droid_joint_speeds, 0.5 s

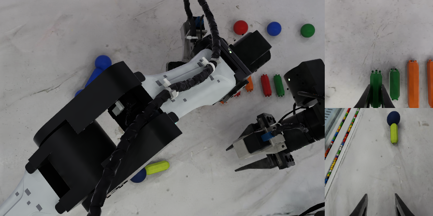R joints 11 80 37 -50 -42 -94, 159 -159 51, -18 64 -74, 97 25 -2, 39. L joints -56 128 100 -45 -22 -52, 328 -73 35, 45 -2 -89, -1 -100 2, 16. Camera 3 201 728, 34 -30 -89, -11 -95 27

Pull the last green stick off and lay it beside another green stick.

[0.00, 0.00, 0.00, 0.00, 0.00, 0.00, 0.59, 0.00, 0.02, -0.04, 0.06, -0.01, -0.01, 1.00]
